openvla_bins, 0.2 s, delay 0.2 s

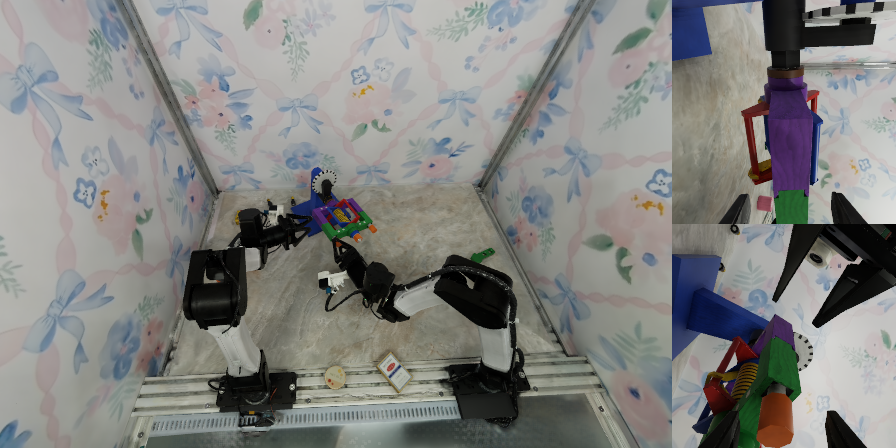R 10 63 837, -51 -69 52, -33 -39 -86, 51. L -90 2 881, 84 -31 44, 14 -67 -73, 47. Camera 859, 1 -62 -78

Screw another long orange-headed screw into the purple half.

128 128 128 128 128 128 141 128 128 128 128 128 128 130
